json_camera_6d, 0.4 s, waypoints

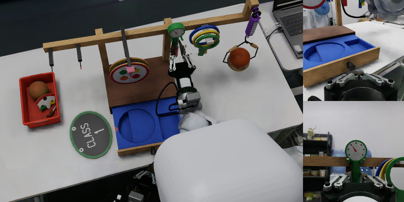R 82 -198 1268, -18 -95 26, 98 -16 8, 22. L 11 211 1306, 30 -58 75, 94 29 -15, 0. Camera 1314, 0 -44 -90
{"right": {"position": [0.082, -0.198, 1.268], "rotation": [0.030, -0.269, -0.963, 0.984, -0.163, 0.077], "gripper": 0.022}, "left": {"position": [0.011, 0.211, 1.306], "rotation": [0.135, -0.757, -0.640, 0.944, 0.294, -0.149], "gripper": 0.000}}

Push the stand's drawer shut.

{"right": {"position": [0.080, -0.198, 1.269], "rotation": [0.033, -0.268, -0.963, 0.982, -0.171, 0.081], "gripper": 0.037}, "left": {"position": [0.011, 0.211, 1.306], "rotation": [0.135, -0.757, -0.639, 0.944, 0.294, -0.148], "gripper": 0.000}}
